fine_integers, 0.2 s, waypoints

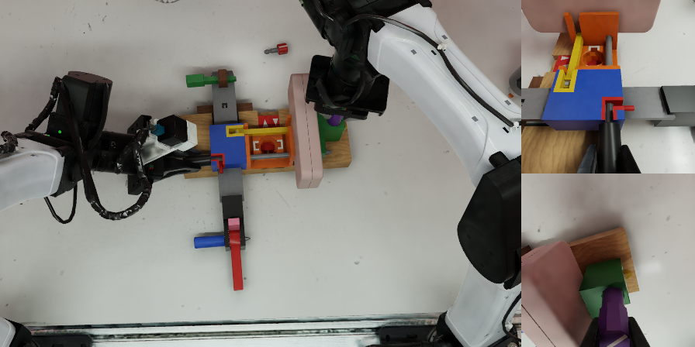R 325 -146 123, -1 -1 -100, -20 -98 2, 21. L 278 64 53, 5 -86 -50, -100 -6 0, 17. Camera 0 0 854, 31 -5 -95, -3 -100 4
32490,-14640,12293,31106,-3189,-173,2121,27793,6413,5271,16366,-15445,9473,1668

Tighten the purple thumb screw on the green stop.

32688,-14594,12393,31037,-3736,-71,0,27795,6413,5271,16373,-15440,9476,0
